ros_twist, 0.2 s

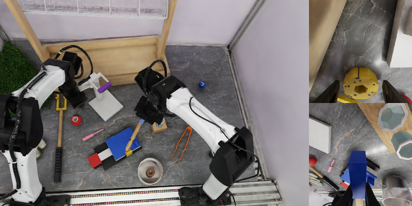R 282 -63 135, -2 27 -96, -47 -85 -23, 17. L 417 216 23, 1 0 -100, -78 -63 -1, 64. Camera 5 -6 865, 42 -13 -90, -6 -99 11

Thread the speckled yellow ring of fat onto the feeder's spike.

right_twist: {linear: {x: 0.000, y: 0.000, z: 0.000}, angular: {x: 0.00, y: 0.00, z: 0.00}}
right_gripper: {position: 0.000}
left_twist: {linear: {x: 0.001, y: 0.000, z: 0.003}, angular: {x: 0.00, y: 0.00, z: 0.00}}
left_gripper: {position: 0.064}
